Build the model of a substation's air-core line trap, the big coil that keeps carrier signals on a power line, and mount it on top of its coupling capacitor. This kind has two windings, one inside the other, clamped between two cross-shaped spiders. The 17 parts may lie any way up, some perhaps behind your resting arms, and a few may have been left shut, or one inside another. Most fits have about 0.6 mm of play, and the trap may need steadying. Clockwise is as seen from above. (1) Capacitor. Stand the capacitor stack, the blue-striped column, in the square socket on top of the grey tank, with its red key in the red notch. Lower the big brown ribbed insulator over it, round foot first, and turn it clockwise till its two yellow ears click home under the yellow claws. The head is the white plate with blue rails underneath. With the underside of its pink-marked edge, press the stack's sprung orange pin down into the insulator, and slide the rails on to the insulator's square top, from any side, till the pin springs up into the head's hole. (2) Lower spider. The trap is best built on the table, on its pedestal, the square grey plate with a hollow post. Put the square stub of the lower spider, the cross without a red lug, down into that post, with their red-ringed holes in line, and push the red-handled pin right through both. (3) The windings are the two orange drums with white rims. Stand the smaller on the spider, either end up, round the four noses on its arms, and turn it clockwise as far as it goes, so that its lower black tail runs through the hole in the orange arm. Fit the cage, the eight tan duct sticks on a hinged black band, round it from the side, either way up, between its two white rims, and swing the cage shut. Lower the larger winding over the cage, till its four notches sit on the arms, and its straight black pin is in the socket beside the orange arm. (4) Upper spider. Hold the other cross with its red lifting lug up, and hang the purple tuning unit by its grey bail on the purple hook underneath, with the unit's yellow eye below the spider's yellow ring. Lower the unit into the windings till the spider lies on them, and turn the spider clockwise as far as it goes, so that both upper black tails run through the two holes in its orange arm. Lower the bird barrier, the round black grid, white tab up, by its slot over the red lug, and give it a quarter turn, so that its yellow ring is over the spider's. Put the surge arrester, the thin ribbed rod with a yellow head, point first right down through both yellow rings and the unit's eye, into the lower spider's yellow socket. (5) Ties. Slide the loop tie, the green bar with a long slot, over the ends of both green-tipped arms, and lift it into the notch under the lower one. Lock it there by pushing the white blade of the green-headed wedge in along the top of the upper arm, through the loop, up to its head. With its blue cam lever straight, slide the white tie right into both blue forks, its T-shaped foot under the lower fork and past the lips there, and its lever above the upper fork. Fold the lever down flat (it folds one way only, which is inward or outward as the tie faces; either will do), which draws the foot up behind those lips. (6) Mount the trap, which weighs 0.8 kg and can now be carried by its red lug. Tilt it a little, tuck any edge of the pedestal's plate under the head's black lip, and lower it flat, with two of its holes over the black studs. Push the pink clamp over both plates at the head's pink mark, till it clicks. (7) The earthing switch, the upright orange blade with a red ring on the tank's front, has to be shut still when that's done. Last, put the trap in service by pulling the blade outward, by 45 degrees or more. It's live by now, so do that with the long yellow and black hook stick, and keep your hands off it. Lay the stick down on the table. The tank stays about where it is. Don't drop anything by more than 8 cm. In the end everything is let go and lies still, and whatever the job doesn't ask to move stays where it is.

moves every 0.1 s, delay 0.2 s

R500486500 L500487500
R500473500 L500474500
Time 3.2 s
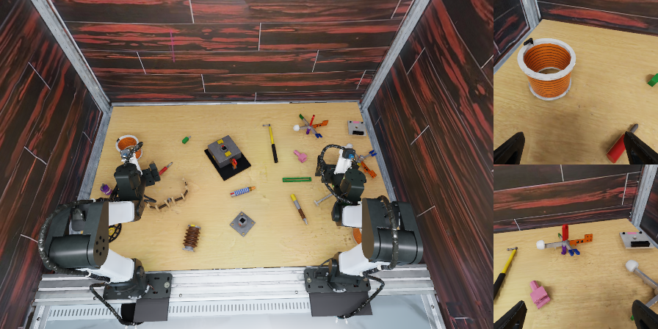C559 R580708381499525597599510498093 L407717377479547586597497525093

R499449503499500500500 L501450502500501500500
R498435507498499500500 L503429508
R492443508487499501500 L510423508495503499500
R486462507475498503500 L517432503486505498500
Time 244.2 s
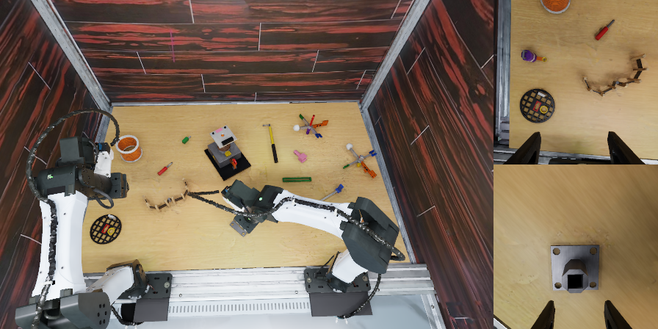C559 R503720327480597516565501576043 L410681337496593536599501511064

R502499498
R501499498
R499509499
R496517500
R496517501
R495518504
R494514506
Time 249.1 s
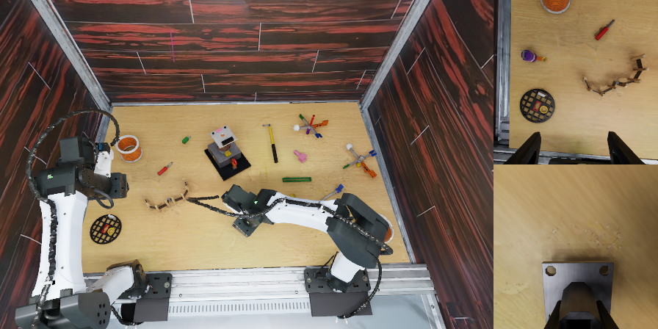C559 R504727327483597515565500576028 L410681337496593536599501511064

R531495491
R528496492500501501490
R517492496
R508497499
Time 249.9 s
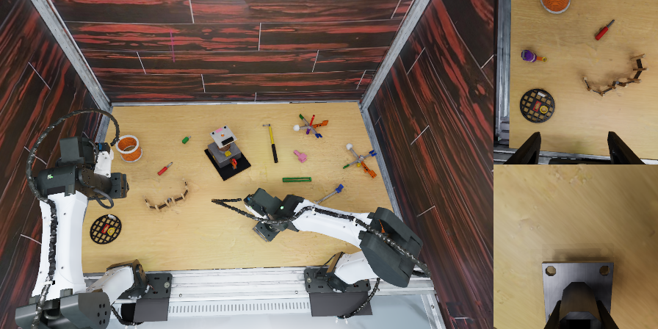C559 R521728322486598514569500572028 L410681337496593536599501511064

R492500507503499504490
R493502506503499504490
R494501505502498503490
R495502504502499502490
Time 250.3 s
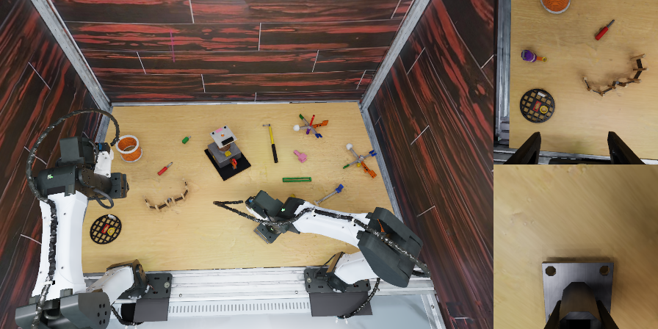C559 R522730322485598514569500572028 L410681337496593536599501511064

R495501504502499502490
R495501504502499502490
R497500503
R498500502
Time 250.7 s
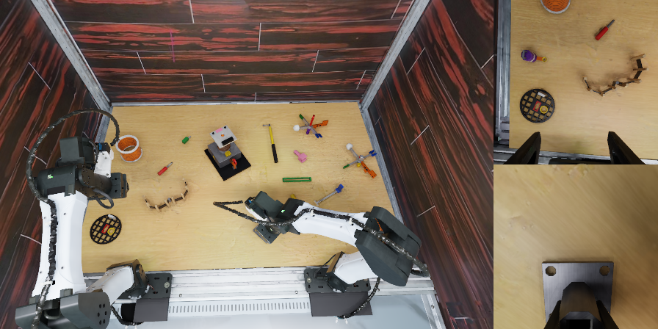C559 R521732323484597515569500572028 L410681337496593536599501511064

hold
hold
R500500501
R500500500
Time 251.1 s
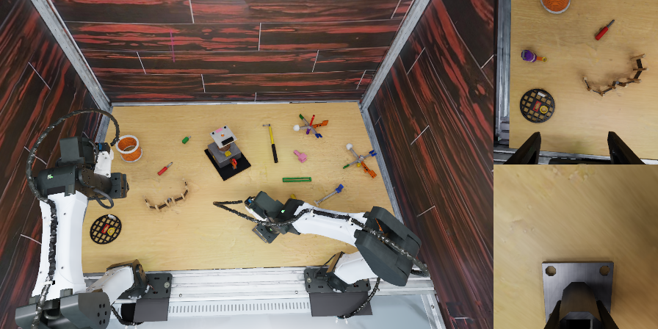C559 R521732323483597516569500572028 L410681337496593536599501511064

R500500500500499500516
R500500500500499500516
R500500500500499500515
R501500500
R501500499
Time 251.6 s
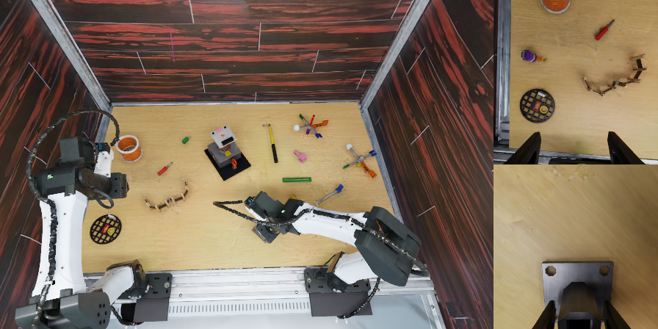C559 R521732323483597516569500572042 L410681337496593536599501511064

hold
R501493498
R501487497
R503476495
R505466495
R503469497
R502480498
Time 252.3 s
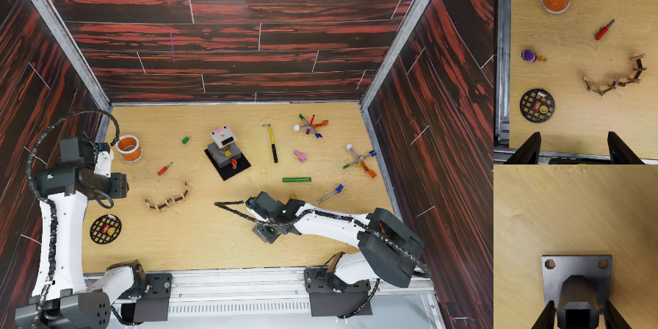C559 R522730322483597516569500572043 L410681337496593536599501511064

R504491497
R503495497
R501494499
R500494500
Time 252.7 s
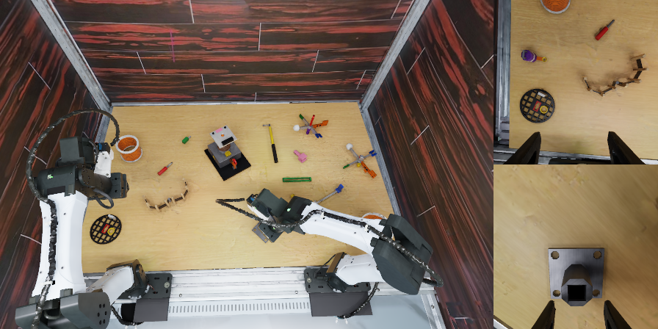C559 R522725322482597516569500572043 L410681337496593536599501511064

R500494500
R499493500
R499493500
R499493500
R499493500
R499493500
R499494501
R499495500
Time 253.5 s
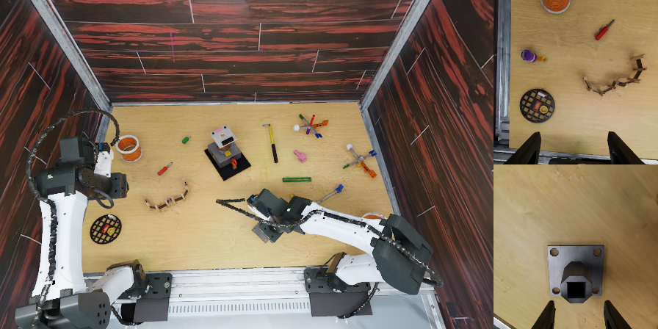C559 R523725322483597516569500572043 L410681337496593536599501511064

R499496500
R499496501
R498496501
R498496501
R498496501
R498496501
R498496501
R499496500
R500497500
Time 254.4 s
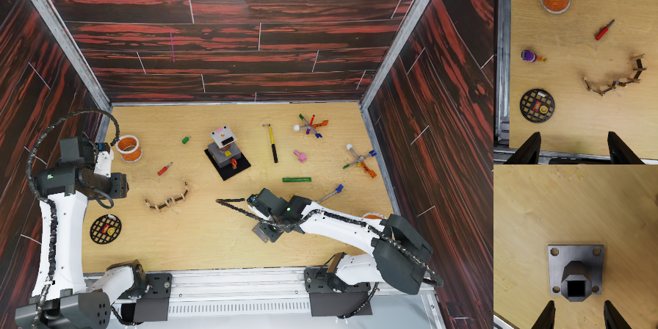C559 R523724322483597516569500572043 L410681337496593536599501511064

R500498500
hold
hold
R503491508501502501500
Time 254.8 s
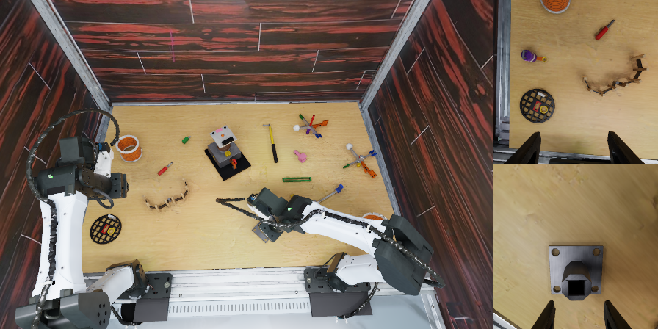C559 R522724322483597516569500572043 L410681337496593536599501511064

R507483517502506502500
R511480528504510504500
R516483536504513505500
R515491528503510503500
R515494528503510503500
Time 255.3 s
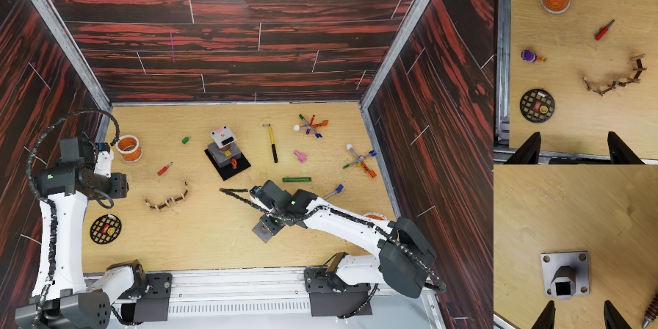C559 R524719328481596520575501567043 L410681337496593536599501511064

R516494532504510504500
R517494536506511505500
R519494540507512505500
R519495540508511505500
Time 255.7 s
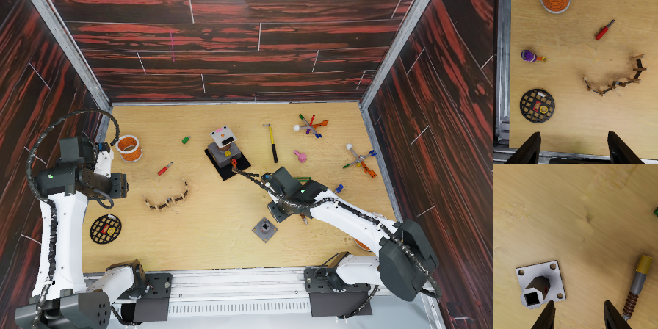C559 R530717337482595525583501555043 L410681337496593536599501511064

R521495542508512505500
R523496541509512505500
R525496540509511505500
R526496540509511505500
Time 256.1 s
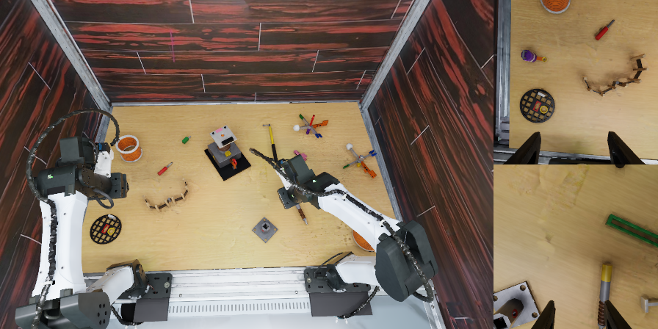C559 R539715348484593533591501541043 L410681337496593536599501511064

R517498529507507503500
R518498528507507503500
R522497529508507503500
R531497534509510503500
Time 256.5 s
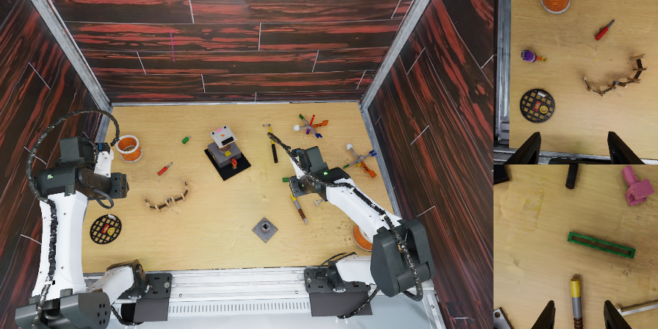C559 R548715357486590540596502529043 L410681337496593536599501511064

R523498528508507502500
R522498526508507501500
R526497526509507501500
R534497529509510501500
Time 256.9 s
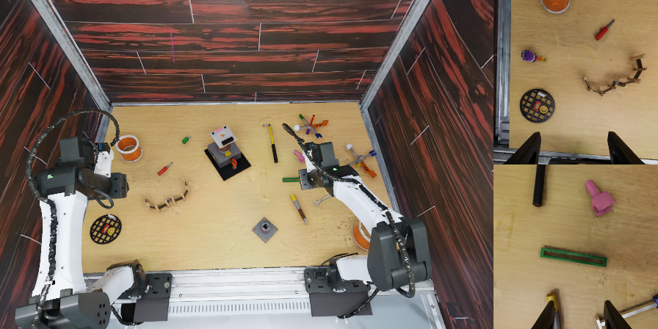C559 R556714364489588546598502518043 L410681337496593536599501511064

R527498524507507501500
R526499522508506501500
R530497523509507501500
R539496526510510500500
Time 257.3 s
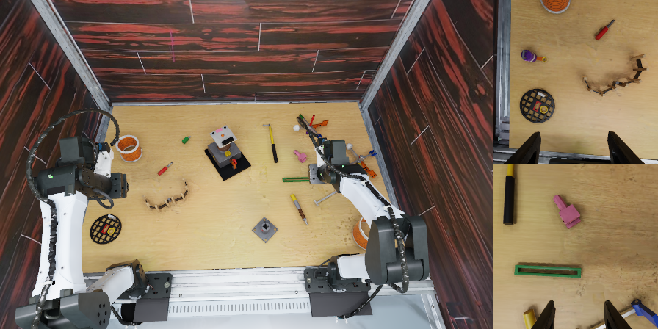C559 R566714369494586551600502508043 L410681337496593536599501511064

R529499520508507500500
R528499519508506499500
R533498519509507499500
R543499519509509499500
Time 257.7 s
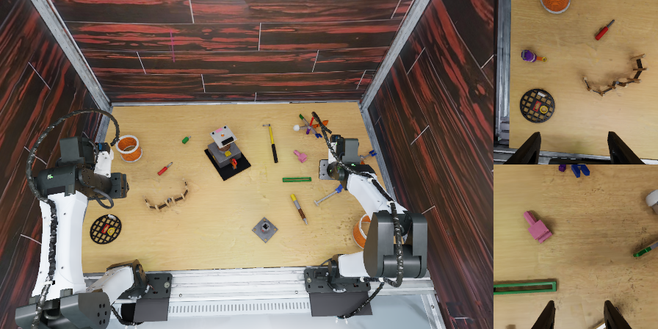C559 R576714373499583555600502498043 L410681337496593536599501511064

R532500516508506499500
R530499515508505498500
R533499515509506498500
R542500515509508498500
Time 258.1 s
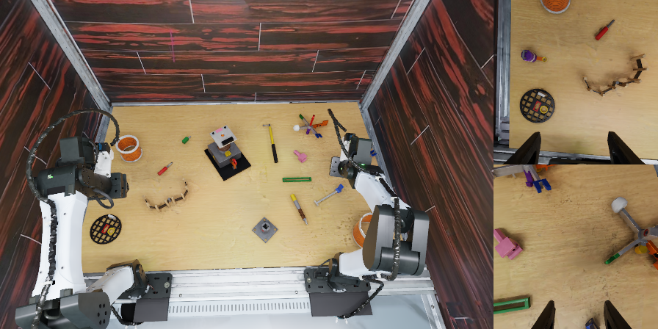C559 R587714376506581559599502488043 L410681337496593536599501511064

R534501512507507498500
R533502512507506497500
R533500512508505497500
R536501512509506497500
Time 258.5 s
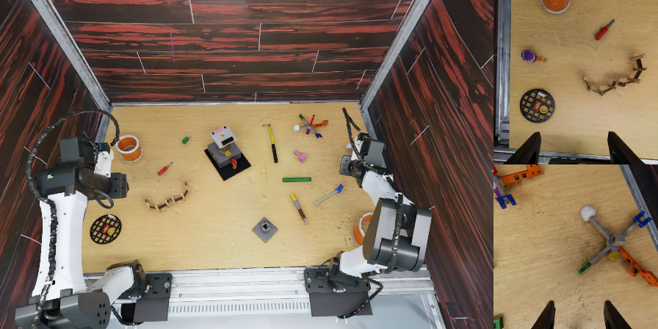C559 R598715378512578561598502479043 L410681337496593536599501511064

R532500511508505497500
R524502513507503497500
R518504514506502497500
R518505514506502497500
